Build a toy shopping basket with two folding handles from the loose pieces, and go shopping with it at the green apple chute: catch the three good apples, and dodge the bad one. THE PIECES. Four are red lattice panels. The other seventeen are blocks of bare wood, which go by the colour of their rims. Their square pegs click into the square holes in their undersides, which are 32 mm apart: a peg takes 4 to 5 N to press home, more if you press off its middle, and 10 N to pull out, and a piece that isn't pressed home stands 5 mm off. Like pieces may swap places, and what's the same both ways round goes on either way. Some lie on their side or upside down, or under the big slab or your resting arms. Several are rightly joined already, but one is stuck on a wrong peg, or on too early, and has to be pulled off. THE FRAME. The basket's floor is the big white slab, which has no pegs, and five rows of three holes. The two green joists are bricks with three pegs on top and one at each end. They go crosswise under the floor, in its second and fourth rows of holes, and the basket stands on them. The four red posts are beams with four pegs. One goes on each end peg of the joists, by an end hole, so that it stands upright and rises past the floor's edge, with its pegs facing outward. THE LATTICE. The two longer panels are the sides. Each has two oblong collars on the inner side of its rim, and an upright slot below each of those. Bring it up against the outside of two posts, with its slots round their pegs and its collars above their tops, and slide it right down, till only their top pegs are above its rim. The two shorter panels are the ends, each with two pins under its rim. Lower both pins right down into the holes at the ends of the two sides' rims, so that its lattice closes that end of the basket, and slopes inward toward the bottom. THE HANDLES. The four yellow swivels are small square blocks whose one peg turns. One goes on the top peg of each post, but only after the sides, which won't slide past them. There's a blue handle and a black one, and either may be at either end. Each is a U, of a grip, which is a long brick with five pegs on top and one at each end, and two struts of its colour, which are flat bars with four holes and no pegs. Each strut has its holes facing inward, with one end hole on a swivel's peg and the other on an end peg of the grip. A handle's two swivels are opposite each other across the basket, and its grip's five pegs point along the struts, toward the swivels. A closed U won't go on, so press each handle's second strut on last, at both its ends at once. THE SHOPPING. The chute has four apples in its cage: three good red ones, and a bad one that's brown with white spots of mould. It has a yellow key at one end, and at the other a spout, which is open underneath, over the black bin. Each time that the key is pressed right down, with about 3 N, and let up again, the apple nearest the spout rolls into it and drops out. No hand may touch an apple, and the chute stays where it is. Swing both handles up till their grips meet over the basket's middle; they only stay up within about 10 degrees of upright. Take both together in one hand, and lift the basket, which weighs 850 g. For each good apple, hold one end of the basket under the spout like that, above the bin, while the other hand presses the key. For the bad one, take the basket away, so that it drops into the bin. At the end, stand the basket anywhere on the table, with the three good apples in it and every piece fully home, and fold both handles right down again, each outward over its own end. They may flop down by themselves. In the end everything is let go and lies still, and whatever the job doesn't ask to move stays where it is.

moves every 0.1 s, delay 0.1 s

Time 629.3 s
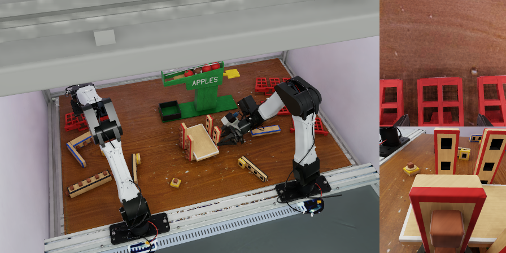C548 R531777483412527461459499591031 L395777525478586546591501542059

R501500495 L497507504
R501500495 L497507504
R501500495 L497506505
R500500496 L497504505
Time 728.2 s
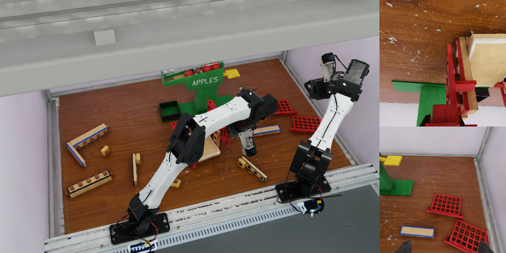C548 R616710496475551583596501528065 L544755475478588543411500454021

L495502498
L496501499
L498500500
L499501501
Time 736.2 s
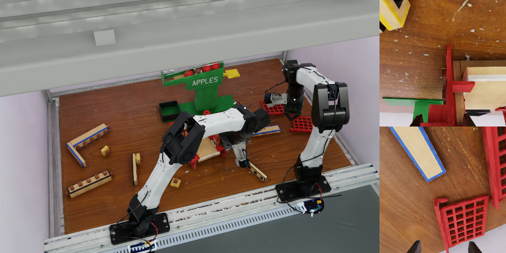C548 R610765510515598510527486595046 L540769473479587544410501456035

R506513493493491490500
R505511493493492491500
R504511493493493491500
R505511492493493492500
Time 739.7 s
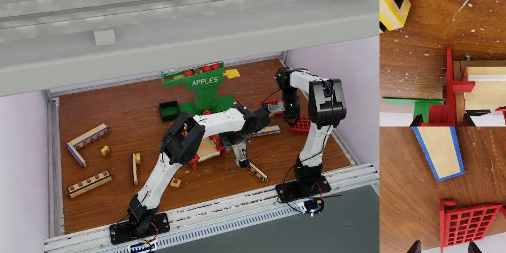C548 R611772508526596504512492599046 L540769473479587544410501456035

R500504499
R500508499499500500500
R502516499
R503520501
R503516502
R503513505
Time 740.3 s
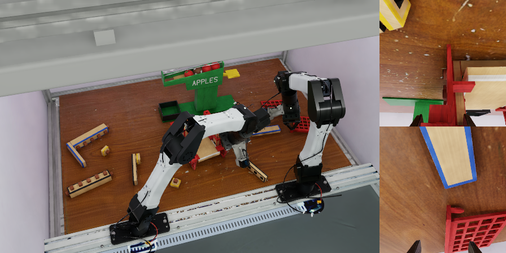C548 R611777506527596501512495599046 L540769473479587544410501456035

R503510507503499500500
R504511506
R504509505
R504508505
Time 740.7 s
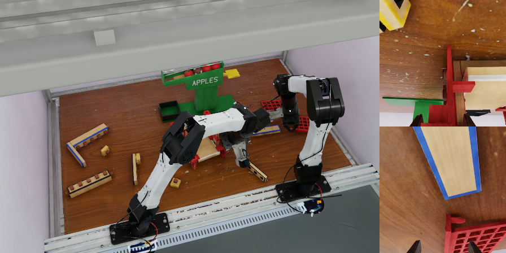C548 R612780507527596502511495599046 L540769473479587544410501456035

R505508505
R505508504
R505508503
R505507503
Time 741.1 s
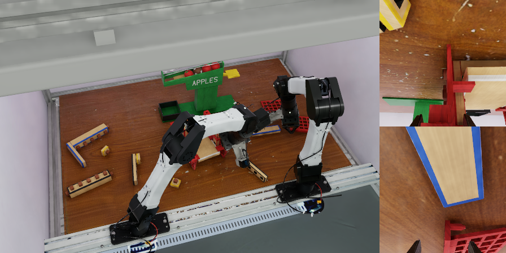C548 R612782507527596503510494599046 L540769473479587544410501456035

R505505503
R504503503
R504502503
R503502503
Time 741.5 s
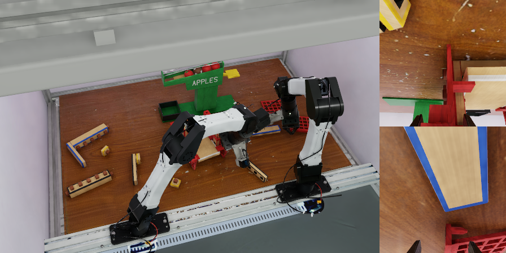C548 R612783507527596503510494599046 L540769473479587544410501456035

R503502502
R503501502
R503501502
R503501502
R503501502
R503501502
R504501502
R503501502
R502501501
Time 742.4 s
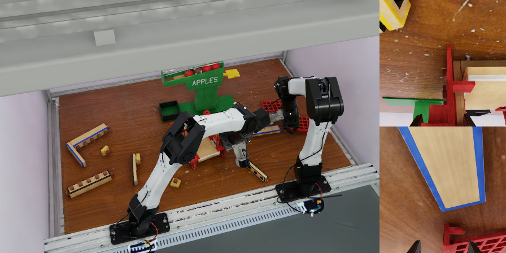C548 R613784507527596503511494599046 L540769473479587544410501456035

hold
hold
R502503500
R503506501
R504507501501501500500
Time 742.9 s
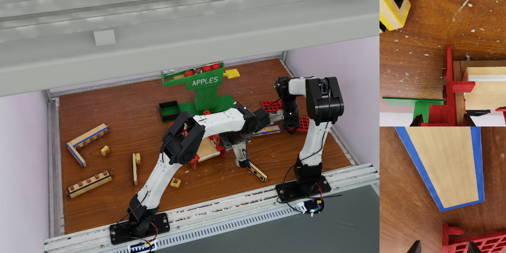C548 R613784508527596503511494599046 L540769473479587544410501456035

R504507502
R503504502
R502502503
R501500502
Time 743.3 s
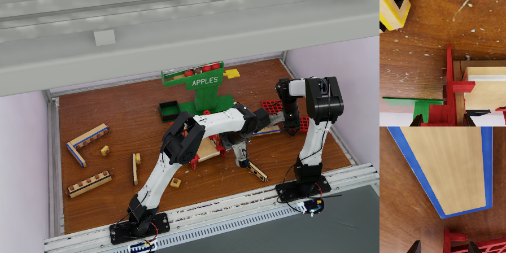C548 R614786507527596503512493599046 L540769473479587544410501456035

hold
hold
R501500501500500500460
R501500501500500500460
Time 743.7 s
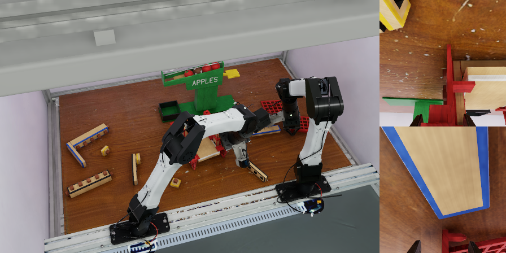C548 R614786508527596504511493599036 L540769473479587544410501456035

R501500501500500500475
R500500501500501500494
R500500501500501500495
R500500501500501500495
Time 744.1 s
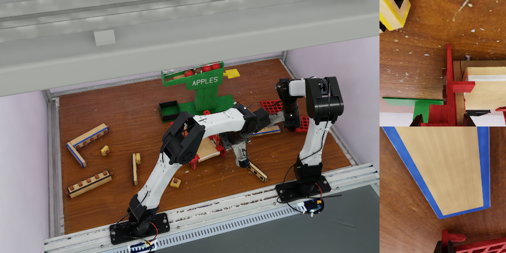C548 R614786508527596504511493599006 L540769473479587544410501456035

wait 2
R500496501
R500491502
R500484502
R500477502
R500474502
R500472501
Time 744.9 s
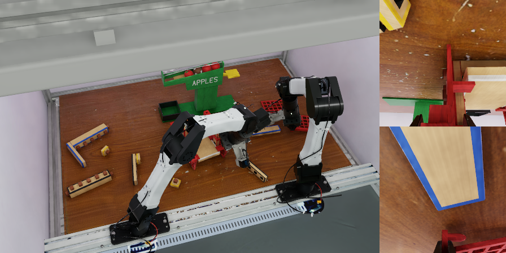C548 R614784508527596502511494599006 L540769473479587544410501456035

R500476500
R500481501
R500486501
R500488501503500501495
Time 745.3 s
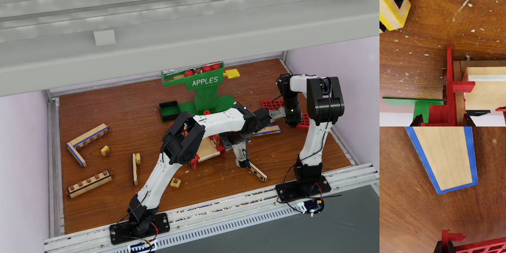C548 R614780508528596501511495599006 L540769473479587544410501456035

R500488503504500501495
R500488503504500501495
R499488503504500501495
R499488503504500501495
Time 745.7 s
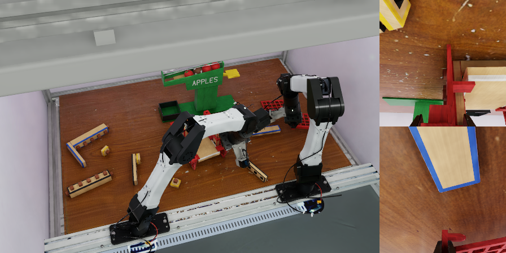C548 R614780508528596501512496599006 L540769473479587544410501456035

R499488503504500501495
R499488503504500501495
R499489503504500501495
R499490503503500501495
R499494502
R499497502
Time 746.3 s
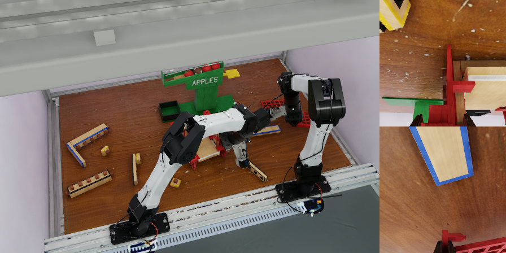C548 R614778508527596504512493599006 L540769473479587544410501456035

R499497502
R499497502
R499497502
R499497502
R499497502
R499497502
R499498502
R499498502
R499499501
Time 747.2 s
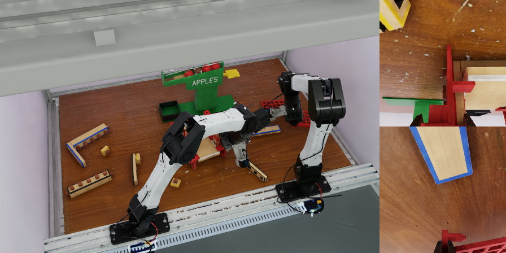C548 R615778508527596504512493599006 L540769473479587544410501456035

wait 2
R495495504503502501495 L502491496
R491490508506503502495 L504482492
R485483512509506504495 L511471489500501497500
R480479515512509506495 L520461486501502494500
R481484512510508506495 L519467486501502494500
R477482511511510508495 L515471487498498489517
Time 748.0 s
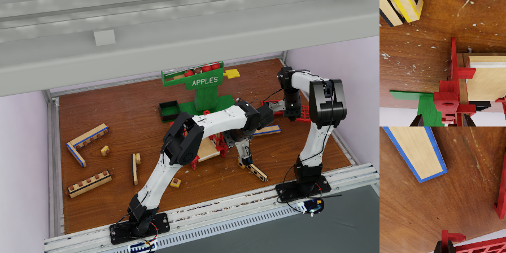C548 R612772512525596511517484597006 L544762471482587545410503457035

R474479512513512510495 L510474489496494484517
R468473514516514512495 L504472491494490479509
R466469515518515515495 L501468492495487476500
R466468514517516516495 L494465494495484474500
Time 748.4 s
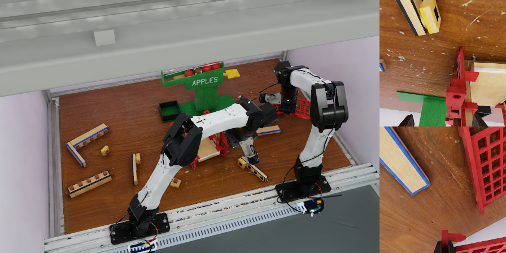C548 R605765515518596521528474592006 L547758468489591540412510453052

R466469514516516518495 L490469494494482475500
R465468514516516519495 L490476493493481476500
R464468512515516520495 L492479494493481476500
R463466511515515522495 L492480493493480476500
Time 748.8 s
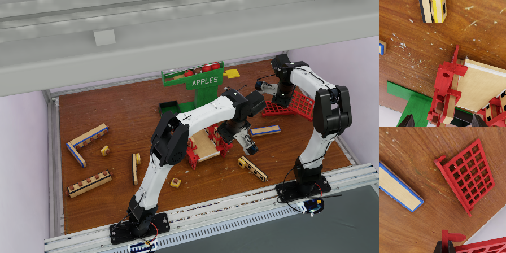C548 R597756517508594533545467583006 L542752466500594533425522437052

R462464512515514523495 L492478494493480476500
R462462511515514524495 L493477494494479475500
R462460511514513525495 L493477494494480475500
R462459509514513526495 L493478494494480476500
